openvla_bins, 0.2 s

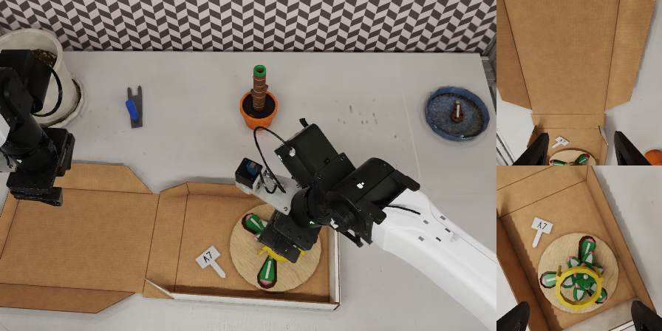R 53 83 736, -36 23 91, 47 -79 39, 90. L -308 29 746, 0 47 88, 7 -88 47, 60. Camera 851, 0 -46 -89

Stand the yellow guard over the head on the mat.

130 129 128 127 131 141 245 130 124 132 133 127 138 163
